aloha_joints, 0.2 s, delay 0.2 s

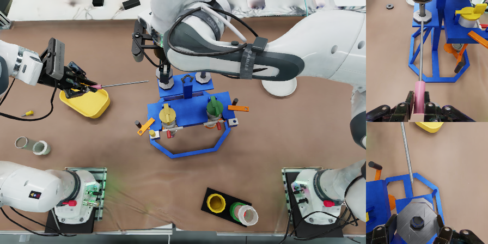R joints 42 28 22 -72 -7 107 -26, 375 108 352, 0 17 -99, 100 -1 0, 58. L joints -14 -45 9 -159 -34 121 88, 332 367 331, 10 -59 -80, -99 -16 0, 16. Camera -14 30 934, 33 2 -94, 0 -100 -2
[-0.244, -0.787, 0.148, -2.768, -0.593, 2.119, 1.533, 0.18, 0.741, 0.496, 0.380, -1.254, -0.127, 1.868, -0.459, 0.69]

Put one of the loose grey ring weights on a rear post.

[-0.244, -0.787, 0.148, -2.768, -0.593, 2.119, 1.533, 0.01, 0.738, 0.495, 0.380, -1.291, -0.125, 1.905, -0.460, 0.22]
